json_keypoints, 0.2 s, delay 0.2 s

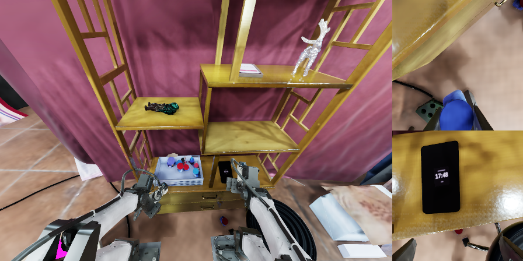R 253 -272 465, 62 -12 -78, -18 -98 0, 91. L 190 158 383, 18 -21 -96, -65 -76 4, 32. Camera -83 0 1107, 78 -8 -62, -8 -100 4
{"right": {"points": [179.2, -257.5, 558.2, 263.4, -217.0, 464.6, 243.1, -326.4, 465.1]}, "left": {"points": [168.6, 183.1, 498.4, 173.5, 138.5, 384.1, 207.1, 178.1, 381.9]}}

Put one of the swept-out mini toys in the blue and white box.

{"right": {"points": [179.2, -257.5, 558.3, 263.5, -216.7, 464.8, 243.3, -326.7, 465.4]}, "left": {"points": [243.5, 99.5, 612.4, 261.7, 69.4, 495.3, 272.8, 114.7, 494.7]}}
